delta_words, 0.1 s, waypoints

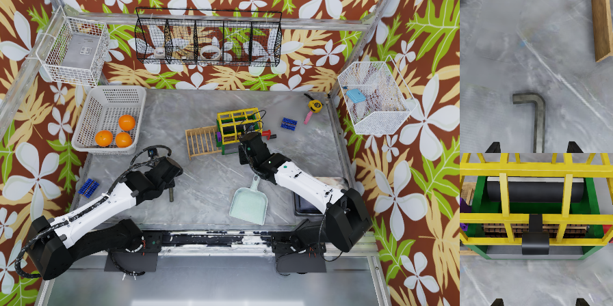R 88 823 490, -14 66 74, 98 -2 20, 48. L -235 856 383, -11 79 60, 98 0 19, 45. Camera 981, 2 87 49, 100 -2 0

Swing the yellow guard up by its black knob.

R left 1 up 13 away 5 tipaway 3 cw 1 tipleft 2 close 1 L away 1 tipaway 0 open 1
